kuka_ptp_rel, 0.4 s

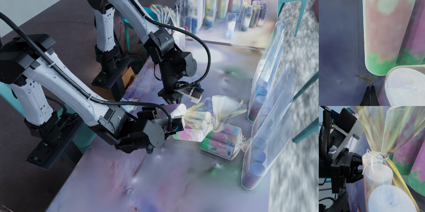R joints 3 108 52 0 -61 8, 368 -35 74, 23 89 -39, 41 -45 -79, 69. L joints -18 109 69 -31 12 -12, 380 48 25, 24 -28 -93, -16 -96 24, 0. Camera 540 -419 606, -29 60 -75, 93 36 -8

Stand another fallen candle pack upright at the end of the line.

R: PTP_REL {A1 0.02, A2 0.35, A3 -0.04, A4 0.75, A5 0.22, A6 0.58}
R: GRIP(67.8)
L: PTP_REL {A1 0.14, A2 0.03, A3 0.16, A4 -0.28, A5 -0.33, A6 0.04}
